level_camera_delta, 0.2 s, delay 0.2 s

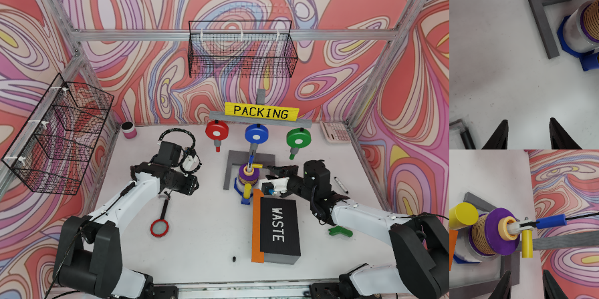R 156 712 472, -65 36 67, 6 -85 52, 31. L -114 743 442, 34 86 38, 89 -18 -41, 41. Camera 872, 0 78 63, 100 0 0

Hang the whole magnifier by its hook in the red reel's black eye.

R500500500500500500501 L429523464445486529501
